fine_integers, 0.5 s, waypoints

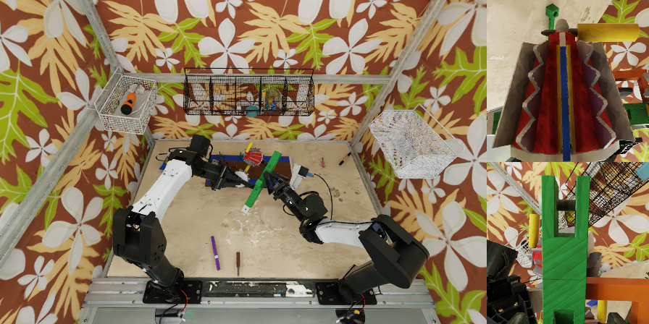R 333 -31 262, 73 63 25, 59 -40 -70, 52. L 315 78 244, 1 -86 -51, 51 -43 74, 13. Camera -109 64 874, 63 0 -78, 0 -100 1
33319,-3118,26197,-14489,657,-13608,5212,31475,7802,24384,20414,5692,-3125,1310

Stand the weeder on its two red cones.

33088,-2718,26019,-14647,590,-13547,5226,31486,7813,24389,20428,5681,-3108,0
